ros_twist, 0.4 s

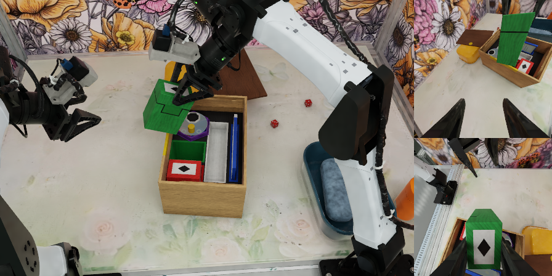R 303 72 269, -15 69 -71, 99 12 -8, 48. L 284 250 252, 49 -62 -61, -85 -51 -15, 60. Camera -240 47 813, 61 -4 -79, -6 -100 0

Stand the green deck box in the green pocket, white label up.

right_twist: {linear: {x: 0.002, y: -0.045, z: -0.012}, angular: {x: -0.22, y: 0.13, z: -0.24}}
right_gripper: {position: 0.005}
left_twist: {linear: {x: 0.003, y: 0.007, z: 0.001}, angular: {x: 0.00, y: 0.00, z: 0.01}}
left_gripper: {position: 0.061}
